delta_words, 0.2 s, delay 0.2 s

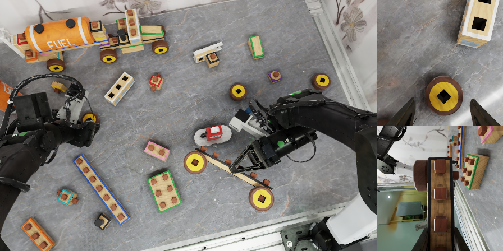R 108 621 68, -88 13 -46, 10 99 9, 31. L -291 725 208, 17 87 46, 94 0 -35, 71. Camera 759, 0 96 27, 100 0 0

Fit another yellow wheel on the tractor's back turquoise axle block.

R right 0 close 31 L right 4 down 14 away 6 tipaway 1 open 1
